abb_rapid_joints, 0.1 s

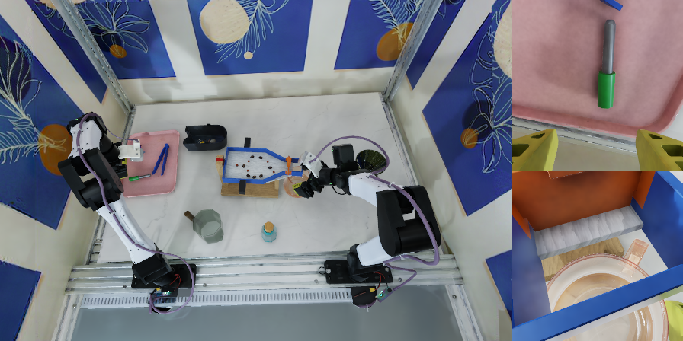R joints 8 84 36 -3 -43 -40, 306 -147 81, 36 74 -57, 90 -44 -1, 82. L joints 27 123 105 -72 2 103, 371 492 78, 1 -2 -100, -96 -27 0, 51. Camera -177 -33 935, 52 4 -86, -1 -100 -5
T_ROB_R: MoveAbsJ [8.1,83.9,35.8,-3.2,-42.5,-39.8], vmax, fine, tool0;
T_ROB_R: g_MoveTo 81.6;
T_ROB_L: MoveAbsJ [27.2,123.1,105.0,-72.2,1.9,102.5], vmax, fine, tool0;
T_ROB_L: g_MoveTo 50.8;

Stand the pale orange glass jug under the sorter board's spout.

T_ROB_R: MoveAbsJ [8.5,84.6,35.5,-1.3,-42.6,-39.5], vmax, fine, tool0;
T_ROB_R: g_MoveTo 68.3;
T_ROB_L: g_MoveTo 52.2;
